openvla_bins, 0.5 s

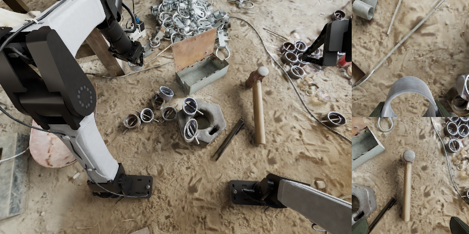R 319 -126 292, 5 -11 99, 100 0 -5, 92. L -159 -217 562, 17 21 96, 89 38 -24, 53. Camera 542, -4 -38 -92

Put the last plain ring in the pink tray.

128 128 128 128 128 128 255 124 127 120 128 128 127 33
